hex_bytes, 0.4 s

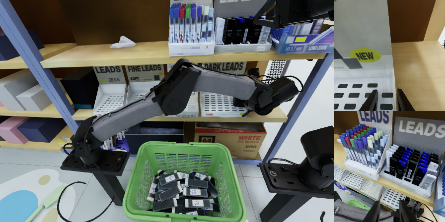R 210 46 374, -29 34 89, 95 0 31, 30. L 291 354 545, 6 35 94, 99 9 -10, 30. Camera 405, -5 61 79, 100 8 0

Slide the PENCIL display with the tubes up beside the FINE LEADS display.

800800800800800800AD27717945E67F57827CAAB2
